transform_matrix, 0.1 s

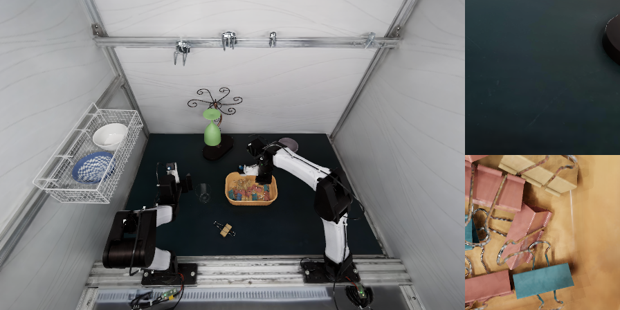R 366 -71 108, 19 -2 -98, 97 -14 19, 38. L 382 319 102, 91 5 -42, 8 -99 7, 88. Camera -133 78 880, 64 -1 -77, -1 -100 1
right matrix: 0.136 0.972 0.191 0.366 0.991 -0.136 -0.017 -0.071 0.010 0.191 -0.982 0.108; gripper: 0.038
left matrix: 0.416 0.083 0.906 0.382 0.099 -0.994 0.046 0.319 0.904 0.070 -0.422 0.102; gripper: 0.088

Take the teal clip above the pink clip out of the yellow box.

right matrix: 0.071 0.997 -0.004 0.381 0.997 -0.071 -0.009 -0.098 -0.009 -0.004 -1.000 0.104
left matrix: 0.416 0.083 0.906 0.382 0.098 -0.994 0.046 0.319 0.904 0.070 -0.421 0.102
